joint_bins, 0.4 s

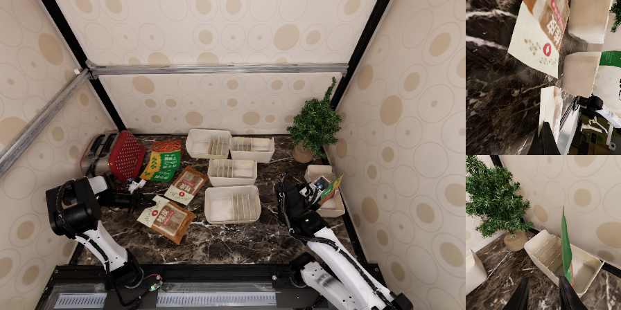R joints 28 46 37 -30 67 47, 248 -352 242, 69 -68 -25, -72 -67 -18, 31. L joints 24 107 58 -67 55 34, 268 288 73, 14 -84 -52, 3 -53 85, 0. Camera -123 -58 889, 63 0 -78, 0 -100 0

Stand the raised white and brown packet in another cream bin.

150 141 136 169 124 83 86 127 101 154 114 125 101 0
